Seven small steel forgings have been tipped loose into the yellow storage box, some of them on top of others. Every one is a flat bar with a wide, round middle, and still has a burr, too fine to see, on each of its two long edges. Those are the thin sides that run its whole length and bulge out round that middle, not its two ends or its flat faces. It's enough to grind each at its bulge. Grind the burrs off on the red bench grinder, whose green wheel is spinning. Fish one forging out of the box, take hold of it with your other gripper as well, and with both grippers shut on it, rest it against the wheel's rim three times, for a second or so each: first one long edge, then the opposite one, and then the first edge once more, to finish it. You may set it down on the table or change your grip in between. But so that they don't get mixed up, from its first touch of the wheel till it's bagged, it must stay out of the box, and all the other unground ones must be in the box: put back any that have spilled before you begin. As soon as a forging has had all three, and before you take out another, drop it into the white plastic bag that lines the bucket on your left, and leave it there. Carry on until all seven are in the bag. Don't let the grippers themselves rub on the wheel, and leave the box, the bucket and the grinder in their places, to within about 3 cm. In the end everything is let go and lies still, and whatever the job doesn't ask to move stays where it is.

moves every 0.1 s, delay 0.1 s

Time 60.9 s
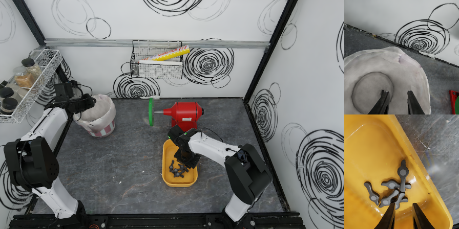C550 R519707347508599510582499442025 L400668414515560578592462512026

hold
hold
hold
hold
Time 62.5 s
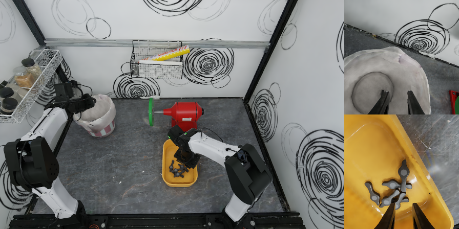C550 R519707347508599510582500442025 L400668414515560578592462512026

hold
hold
hold
hold
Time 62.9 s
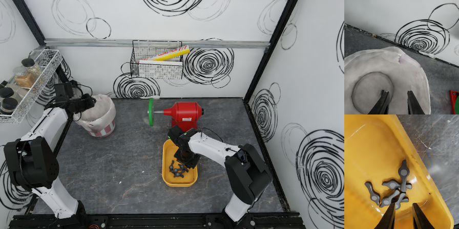C550 R519707347508599510582500442025 L400668414515560578592462512026

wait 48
R500504500501500499500
R499508499502500498500
R499516500505500496507
R498520501507499495507
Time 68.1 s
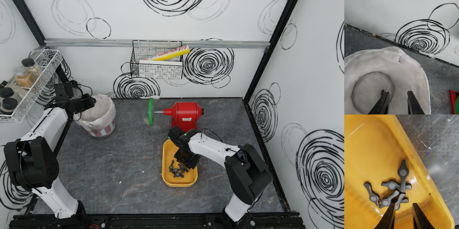C550 R519707346508599510582500442025 L400668414515560578592462512026

R498517503506499495500
R499516507505500497500
R500516509504501497500
R502517506503501497500
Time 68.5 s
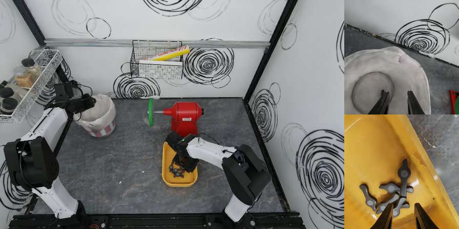C550 R518711346510598515582501443031 L400668414515560578592462512026

R503517505502501497500
R502515505502500497500
R502514505501500497500
R503514505501500497500
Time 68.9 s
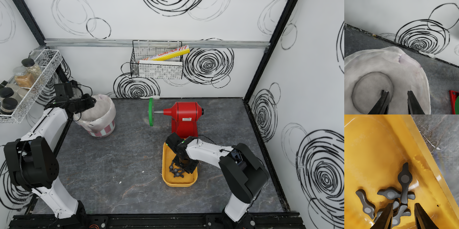C550 R518715346510598516582501443031 L400668414515560578592462512026

R503514504501500497500
R504512503500500497500
R504510503500500497500
R504508503500500497500
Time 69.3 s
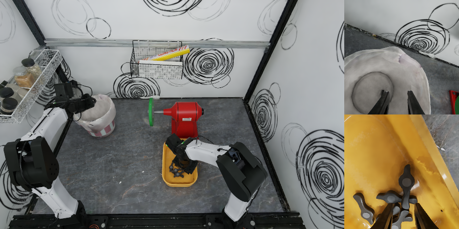C550 R518717347510598517582502443031 L400668414515560578592462512026

R503507502500499497500
R504507501500500497500
R504507501500500496500
R504506501500500497500
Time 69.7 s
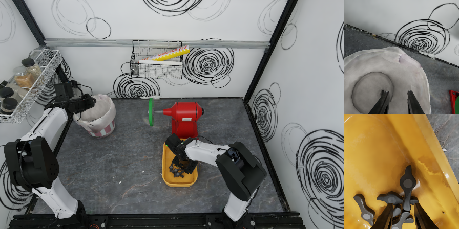C550 R518718347510598517582501443031 L400668414515560578592462512026

R502504501
hold
hold
hold
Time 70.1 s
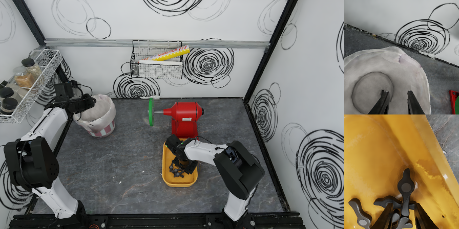C550 R518719347512598517582500442031 L400668414515560578592462512026

hold
hold
hold
hold
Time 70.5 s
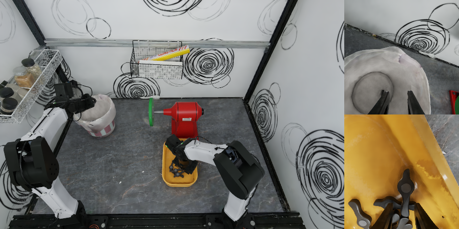C550 R518719348512598517582500442031 L400668414515560578592462512026

hold
hold
hold
hold
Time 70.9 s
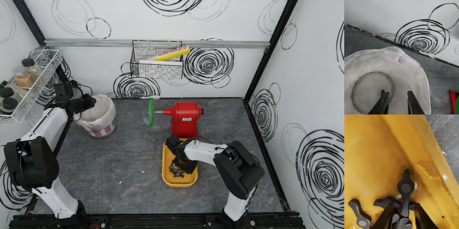C550 R519719347512598517582500442031 L400668414515560578592462512026

hold
hold
hold
hold
